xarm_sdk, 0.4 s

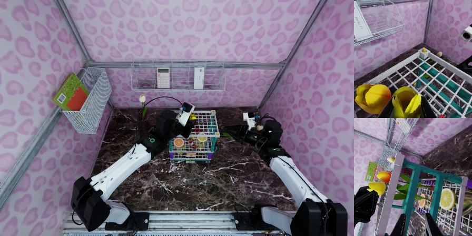R 345 -177 279, 56 81 -18, 21 -35 -91, 22. L 360 -4 335, 68 -68 -29, -71 -71 0, 27. Camera -81 59 886, 63 1 -77, 0 -100 -1
right.set_servo_cartesian([345.2, -176.6, 278.9, -101.0, -21.6, -30.6])
right.set_gripper_position(198)
left.set_servo_cartesian([360.1, -4.1, 335.0, 179.3, -73.0, -44.2])
left.set_gripper_position(245)

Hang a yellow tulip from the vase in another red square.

right.set_servo_cartesian([367.1, -185.0, 266.6, -107.6, -29.0, -28.2])
right.set_gripper_position(271)
left.set_servo_cartesian([360.0, -4.0, 335.3, 179.3, -73.0, -44.2])
left.set_gripper_position(404)
